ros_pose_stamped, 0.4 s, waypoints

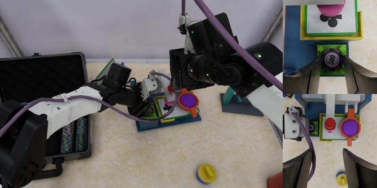R 370 -123 306, 70 17 -70, 22 -98 -2, 51. L 410 -37 100, 17 -81 -57, -98 -20 0, 38. Camera 8 5 719, 61 -2 -79, -1 -100 2
right_pose: {position: {x: 0.3696, y: -0.1227, z: 0.3055}, orientation: {x: -0.916, y: -0.098, z: -0.387, w: 0.050}}
right_gripper: {position: 0.0514}
left_pose: {position: {x: 0.4098, y: -0.0370, z: 0.1003}, orientation: {x: 0.685, y: -0.560, z: 0.362, w: 0.293}}
left_gripper: {position: 0.0377}

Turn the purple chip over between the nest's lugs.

right_pose: {position: {x: 0.3698, y: -0.1224, z: 0.3047}, orientation: {x: -0.917, y: -0.095, z: -0.386, w: 0.044}}
right_gripper: {position: 0.0508}
left_pose: {position: {x: 0.4118, y: -0.0370, z: 0.0943}, orientation: {x: 0.689, y: -0.554, z: 0.368, w: 0.288}}
left_gripper: {position: 0.0000}
